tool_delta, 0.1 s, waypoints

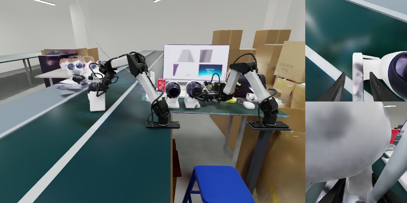R 326 420 1166, -100 7 5, 5 0 100, 57. L -394 373 1085, -56 77 -31, -40 7 91, 54. Camera 489, 0 37 93, 100 0 0

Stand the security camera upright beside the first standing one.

R492499500499500499460 L500500500500500501501
